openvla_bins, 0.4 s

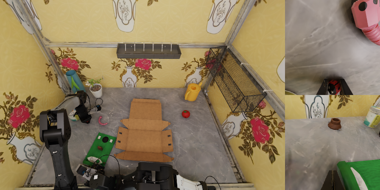R -304 387 720, -83 -17 53, 46 -76 46, 0. L -383 182 941, -2 67 74, 59 61 -53, 16. Camera 845, 1 -66 -75

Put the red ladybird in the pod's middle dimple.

128 128 128 128 128 128 0 128 124 126 129 128 128 3
